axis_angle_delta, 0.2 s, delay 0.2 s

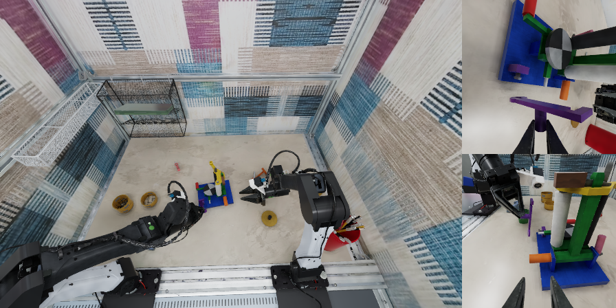R 285 -113 91, -8 99 -15, 100 8 -2, 25. L 225 61 88, 55 -48 -69, 29 -66 69, 11. Camera -45 -60 794, 62 -1 -78, -3 -100 -1

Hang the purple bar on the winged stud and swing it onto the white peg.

right position: 0.0 0.0 0.0; rotation: -0.69 -0.72 0.07 0.1; gripper: 2.6
left position: 0.7 0.4 -0.1; rotation: 0.16 -0.29 0.94 0.7; gripper: 0.0
